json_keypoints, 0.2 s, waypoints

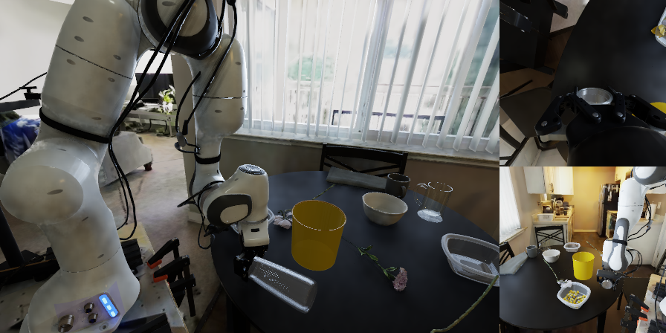R 367 -62 16, 0 0 -100, 94 33 0, 72. Camera 59 -512 608, 51 76 -40, 83 -56 0
{"arm": {"points": [367.6, -61.4, 135.7, 324.1, -76.9, 15.8, 410.6, -46.3, 15.5]}}

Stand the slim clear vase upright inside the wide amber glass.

{"arm": {"points": [366.9, -62.4, 145.5, 342.4, -71.2, 25.6, 390.8, -54.1, 25.5]}}
